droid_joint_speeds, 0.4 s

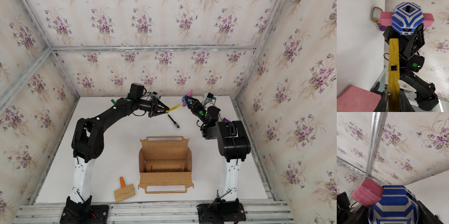R joints 3 120 58 69 -32 63, 528 -184 199, 81 58 11, 38 -37 -85, 60. L joints -25 128 108 -17 63 -62, 441 -62 212, -4 -96 -28, 8 -28 95, 15. Camera -141 -57 885, 65 -1 -76, -1 -100 1

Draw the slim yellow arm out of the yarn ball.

[0.00, 0.01, 0.00, 0.01, 0.00, 0.01, 0.79, 0.00, -0.01, 0.00, 0.00, 0.00, 0.00, 1.00]
